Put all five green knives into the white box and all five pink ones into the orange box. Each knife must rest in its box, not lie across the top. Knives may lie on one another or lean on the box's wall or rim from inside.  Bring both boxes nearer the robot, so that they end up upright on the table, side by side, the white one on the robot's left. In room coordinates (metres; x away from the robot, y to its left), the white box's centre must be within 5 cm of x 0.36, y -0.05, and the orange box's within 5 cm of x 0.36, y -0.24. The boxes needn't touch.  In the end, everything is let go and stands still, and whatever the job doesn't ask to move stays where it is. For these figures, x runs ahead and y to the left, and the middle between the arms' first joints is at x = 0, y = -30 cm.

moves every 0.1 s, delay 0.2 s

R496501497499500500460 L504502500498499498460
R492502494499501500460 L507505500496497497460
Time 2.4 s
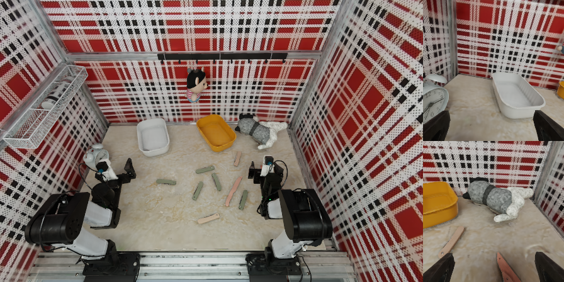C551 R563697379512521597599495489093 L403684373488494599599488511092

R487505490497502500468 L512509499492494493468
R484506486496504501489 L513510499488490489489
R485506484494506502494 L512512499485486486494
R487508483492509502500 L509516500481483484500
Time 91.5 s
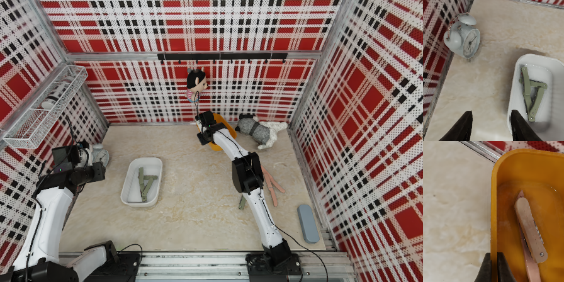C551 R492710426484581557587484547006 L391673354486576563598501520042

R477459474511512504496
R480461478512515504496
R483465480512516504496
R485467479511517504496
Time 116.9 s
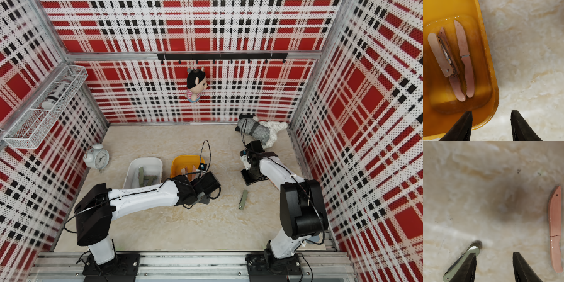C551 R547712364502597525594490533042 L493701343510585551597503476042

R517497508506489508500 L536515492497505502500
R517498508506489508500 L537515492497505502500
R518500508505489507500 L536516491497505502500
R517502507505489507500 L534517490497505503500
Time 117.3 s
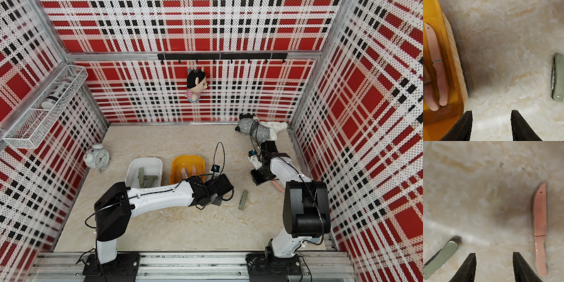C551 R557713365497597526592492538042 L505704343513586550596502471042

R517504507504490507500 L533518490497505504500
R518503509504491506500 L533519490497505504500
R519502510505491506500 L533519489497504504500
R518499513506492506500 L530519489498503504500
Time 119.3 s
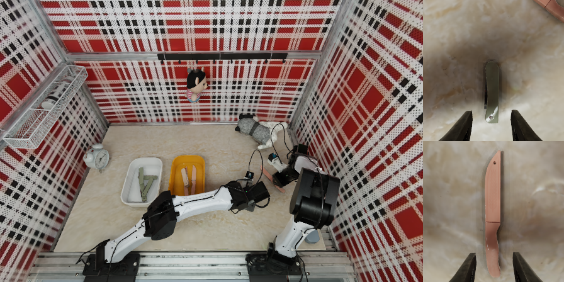C551 R581719366489596525586496550042 L540713340520587546592499462042

R495493508504499505500 L498511493499500504500
R495493508504499504500 L498510494499500504500
R496496506503499503500 L498507496
R497498503 L498502499
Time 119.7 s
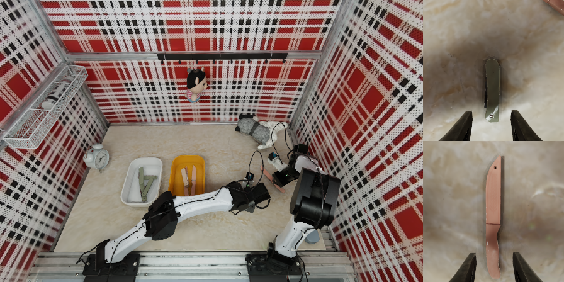C551 R581718367487595527586497550042 L539715339518588545592501462042

R499499502 L498498502
R501499502 L500497502
R501499502 L500499502
R502499501 L500499502
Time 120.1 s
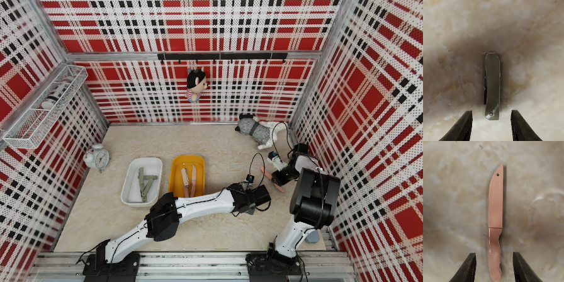C551 R579717367484595528586499551042 L539716337516588544592502461042

R502499501 L500499502
L500499502
L500499502
L500499502
R499507502 L501506505
R498513505 L502514508
R498514504 L502514506
R496517502 L503516508
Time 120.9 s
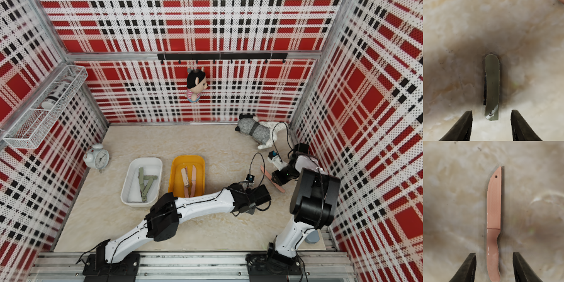C551 R580717368485594530586498551042 L539716338516588544592502462042

R495517501 L503514510
R494518500 L504511511
R493519498497502500500 L504510511
R493519496497502500500 L504509510
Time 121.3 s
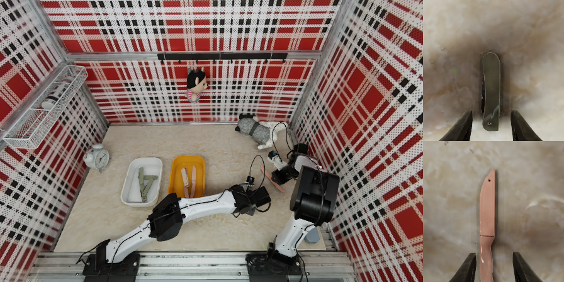C551 R581720371485594532586496551042 L540721338515588544592503462042

R494515495497502500500 L503506508
R495514495497502500500 L502507507
R495515496497502500500 L502507507
R494517495496502500500 L503509508
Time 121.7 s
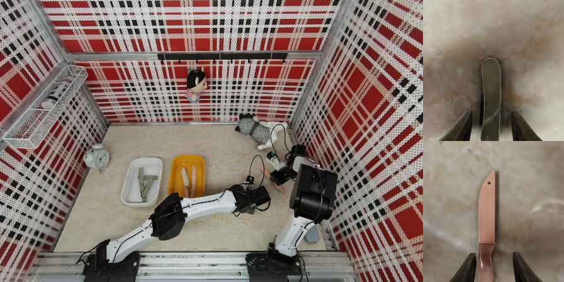C551 R580723372485594532586496551042 L540723340515588544593503463042

R494516494496501500500 L502509507
R494513493496501500500 L501506506
R495511493496501500500 L501503504
R495510492496501500500 L501501504
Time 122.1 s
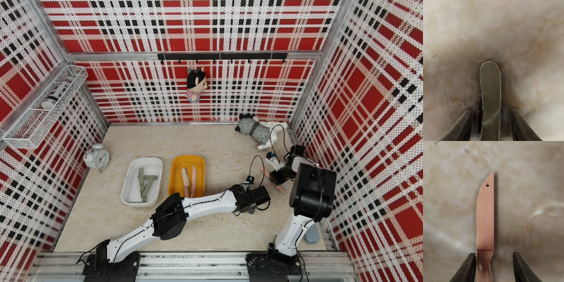C551 R580724373485593532586496550042 L541725341515588545593503463042

R495510492496501500500 L501502503
R495510492496501500500 L500502503
R496509492496501500500 L500502503
R498506495497501500500 L500503502
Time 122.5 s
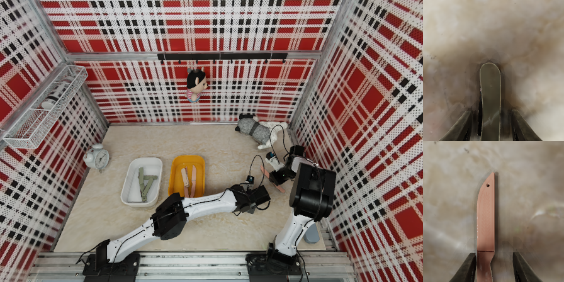C551 R579725373485594532586497550042 L541725342516588545593503462042

R500502497 L500503500
L500503498
L501502498
L500501498
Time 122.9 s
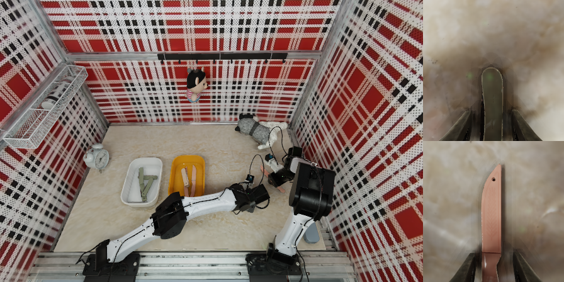C551 R578727371485594530587498550042 L541726343516588545592503462042

L500501498
L500501498
L500501498
L500501498
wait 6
R500500501501500500467 L499501499500500500467
R500500501501500500467 L499501499500500500467
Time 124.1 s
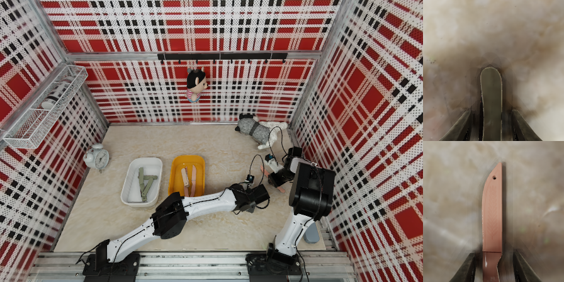C551 R578727371485595529587498550042 L541726343516588545592503462042

R500499501501500500483 L498501500500500500482
R500499501501500500489 L497501500500500501489
R500499501501500500489 L497501500500500501489
R500499501501500500489 L498501499500500501489
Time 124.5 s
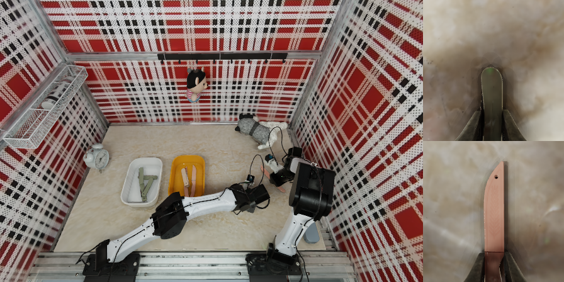C551 R578727371485595529587498550021 L542726343517588545592502461021

R500491501 L497490498
R499484501 L496480497
R495474501 L493468496
R491466502501501499490 L489456496
R483463504 L485446496
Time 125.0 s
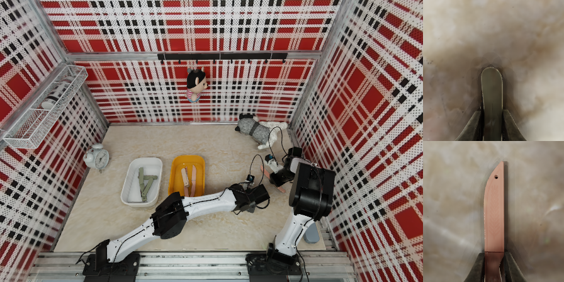C551 R578727370485595528587499550021 L541726343517588544592502461021

R479465505502503498490 L485437498502499497490
R475474503501504499490 L482433501503499495490
R474480502500506499490 L480435503503499493490
R474484501500507498490 L475445505503499494490
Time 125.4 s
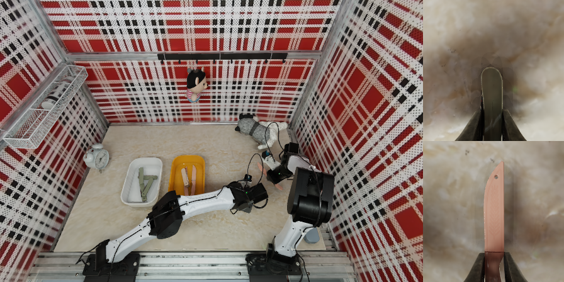C551 R572719370485595529586498550021 L535720340511590542592507461021

R473486500500508498490 L472453509503499494490
R474487499500509498490 L470460514504499493490
R474489499500509498490 L471463516504499492490
R474489499500510498490 L473464516504499492490
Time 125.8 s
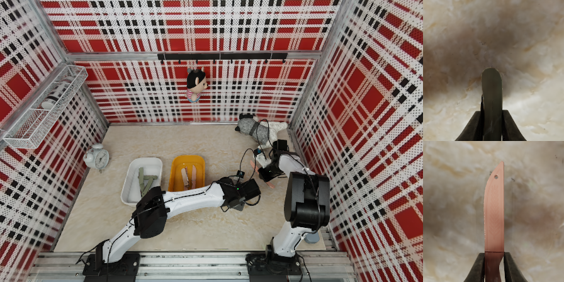C551 R563716370486595529587498549021 L526711339510590542592508462021

R474489499500510498490 L476464516505499491490
R475488500500511498490 L475466515505500491490
R475488500500511497490 L473468515505500491490
R475487501501511497490 L473469515505500491490
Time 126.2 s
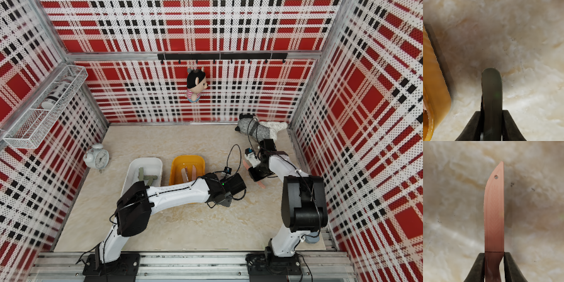C551 R552714370489595528589498545021 L513708341508591541593508464021

R475484504502511497490 L475469516505500491490
R475482507503511498490 L475470516505500492490
R474480509504511498490 L475471516505500492490
R474481509504511498490 L473472515505500493490
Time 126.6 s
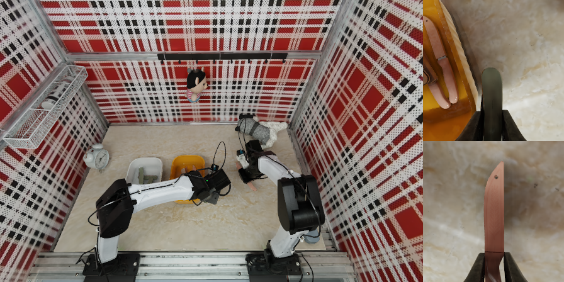C551 R541714367493597525592497539021 L499706344508591541593507465021

R473484507503510498490 L472472515506499493490
R474486507502511498490 L472472515506499493490
R474488506501511497490 L472473515506500493490
R473491506501511497490 L472474516506500493490
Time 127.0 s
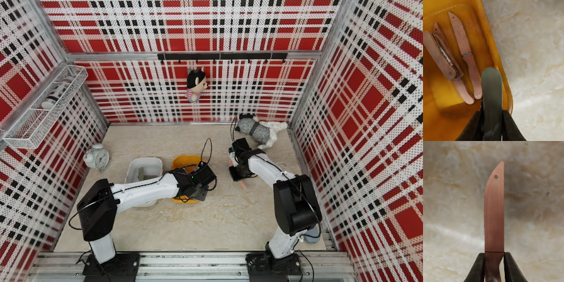C551 R532710367494596527594496534021 L489705346508591541594507466021

R474491505500510497490 L472475516505500493490
R474491505501510497490 L472475516505500494490
R474490505501511497490 L472475515506500494490
R473490505501511497490 L471476514506501494490
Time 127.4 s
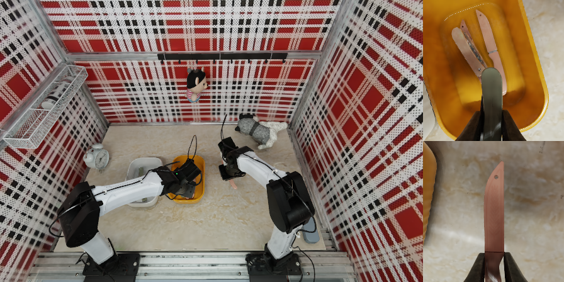C551 R521708367497596527596495528021 L475703349508591541595505469021

R473491505501511497490 L470477514506501495490
R474491505501510496490 L470476515506501495490
R474492504501510496490 L471477515506501495490
R474491504501510496490 L471478515506502495490
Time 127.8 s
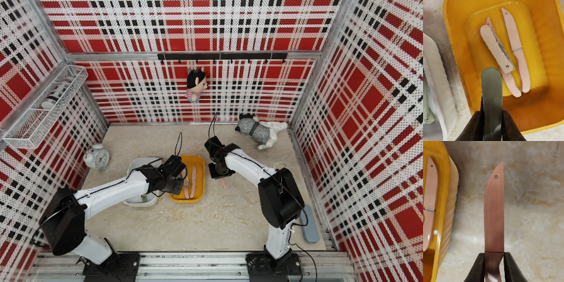C551 R510706367500596526597494522021 L463701351508591541596504472021

R474491503501510496490 L470478515506502495490
R475492503501510496490 L470478515507502496490
R475492502501510496490 L470479515507503496490
R476493502501510496490 L470482514507503496490
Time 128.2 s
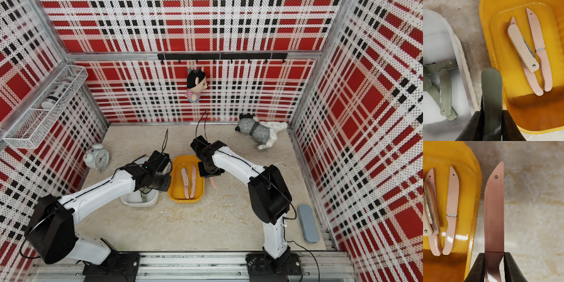C551 R500704367503597526599493516021 L450700353508591541596503474021

R476493502501510495490 L470485515507503496490
R476496502501509495490 L472491515507503497490
R476498501501509495490 L473494516508504497490
R480508500501508495490 L478501516508504497490
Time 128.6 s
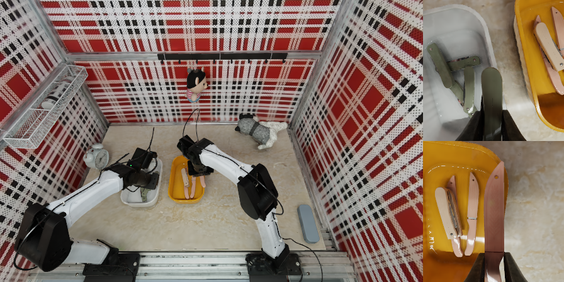C551 R489702367505597525599493510021 L438701355508591540597503476021

R484515501501508495490 L481505517509504497490
R492524502501507495490 L488510517510504497490
R497526505502506496490 L493512518510503497490
R499519507503505497490 L498505519510503497490
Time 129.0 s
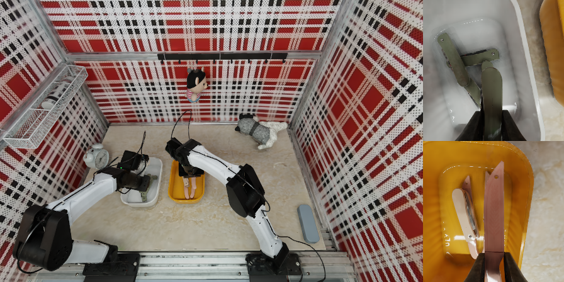C551 R481705366508597523599491505021 L428707355508592539597502476021

R500518507503504497490 L501503521509502497490
R500518508504503497490 L503501522510502498490
R501519506503502497490 L503503520509501498490
R501518506503502497490 L502502517508501498490
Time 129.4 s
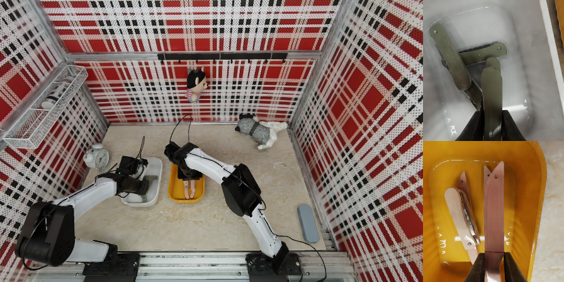C551 R481710366510597522599490501021 L426714355509591540597501474021

R500514507503501498490 L502497518508501498490
R500512507504501498490 L502494518508501498490
R500511506503501498490 L502495518508501498490
R500511506503501497490 L502497515507500498490
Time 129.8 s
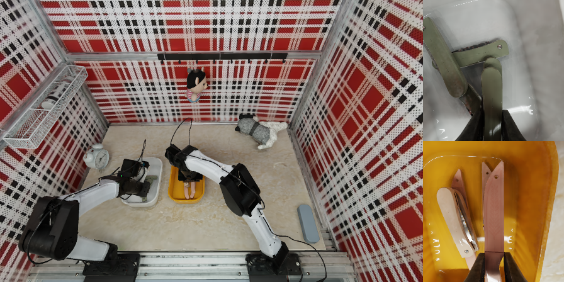C551 R481714366510597522599490500021 L426719356510591540596501473021

R500510507503501497490 L501498515506500498490
R501512506503501497490 L501499514506500499490
R501510505503501497490 L500499512504500499490
R502508505503501497490 L499498509503500500490
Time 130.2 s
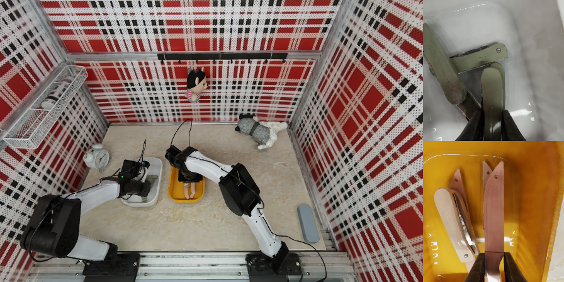C551 R481716366510597522599490500021 L427720357511590543596501473021

R501505506503501497490 L498498507
R501505506503501497490 L497498506
R502505505503501497490 L497498506
R502505505503501497490 L497497506
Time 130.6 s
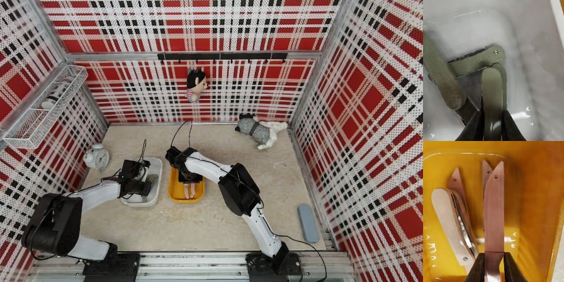C551 R481717366510597522599490500021 L428720358512589544596500472021

R501504504502501497490 L498497505
R501503503 L498498505
R500500502 L499498504
R499496502 L499498503
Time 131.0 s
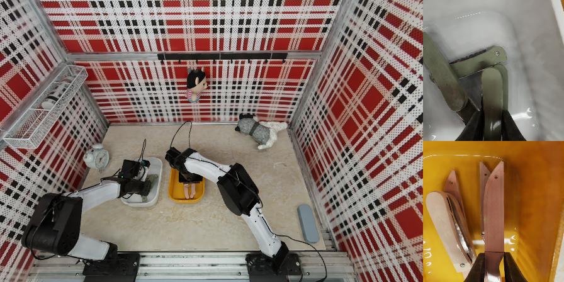C551 R481719367513596523599487499021 L427720359513588545596500472021

R498494502 L500498503
R498495501 L500498502
R500497500 L500498502
R501499499 L500498502
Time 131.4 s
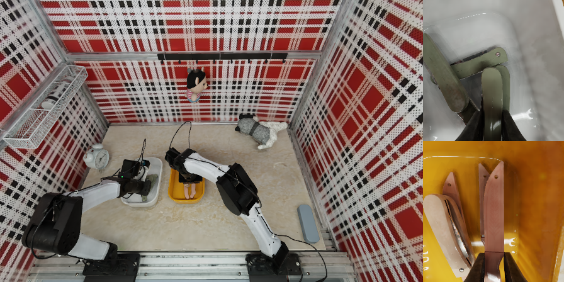C551 R481719367513596524599487499021 L427720359512588545596501472021

R501499498 L500498501
L500498502
L500498501
L500498501
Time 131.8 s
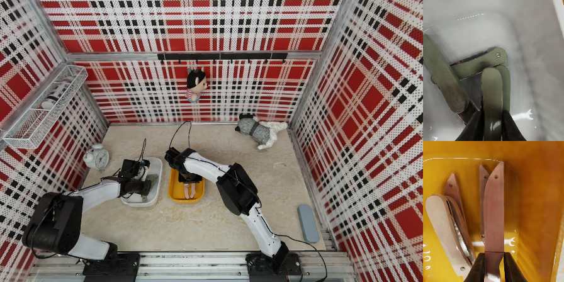C551 R481718367513596524599487499021 L427720359512588545596501472021

L500498501
L500498501
L501498501
L501498501
L501498501
hold
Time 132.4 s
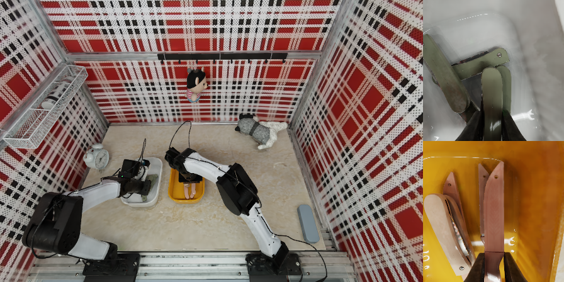C551 R481718367514596524599486499021 L427720360512588545596501473021

L501498501
L501498501
R500499500500500501522 L501498501501500499522
R500499500500500501522 L501498501501500499522
